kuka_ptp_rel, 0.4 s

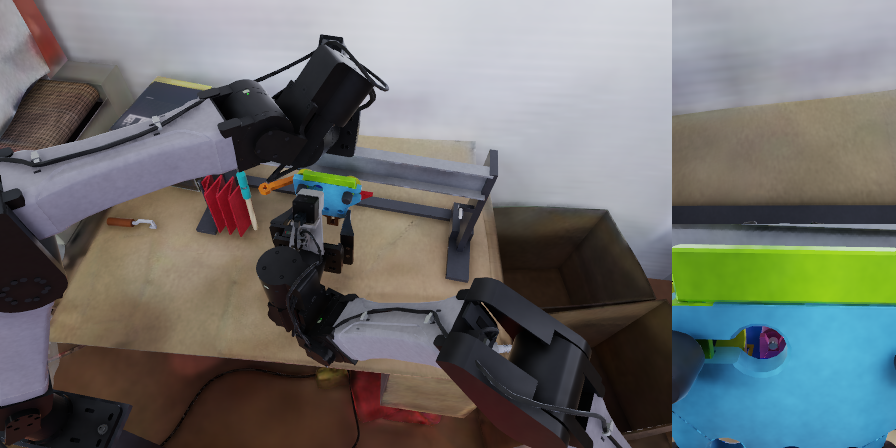R joints 68 137 89 42 71 4, 349 52 132, 100 -6 -5, -5 -100 4, 81. L joints -49 119 117 -40 -37 -29, 442 51 250, 85 -4 -53, -5 -100 -1, 24. Camera -49 -39 673, 57 10 -81, 17 -99 0

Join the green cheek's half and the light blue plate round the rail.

R: PTP_REL {A1 0.04, A2 0.08, A3 0.16, A4 -0.06, A5 0.12, A6 0.11}
R: GRIP(66.3)
L: GRIP(10.3)
